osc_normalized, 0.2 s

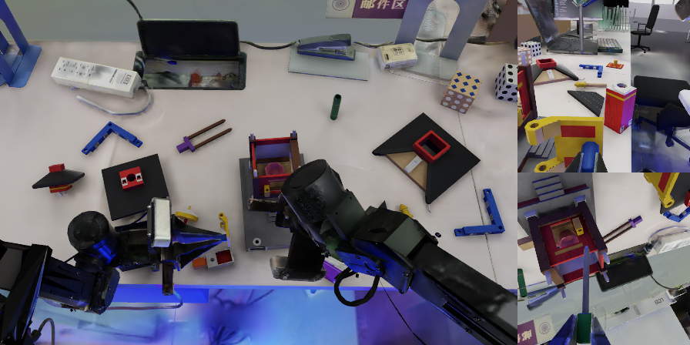R 310 -43 225, 62 29 -73, -3 94 35, 9. L 282 79 129, 11 -99 0, -99 -11 3, 10. Camera 0 -2 862, 48 1 -88, -1 -100 -1

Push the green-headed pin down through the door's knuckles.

[0.035, 0.002, 0.001, -0.091, -0.047, 0.108, 1.00, -0.002, -0.172, -0.061, -0.010, -0.022, -0.126, 1.00]
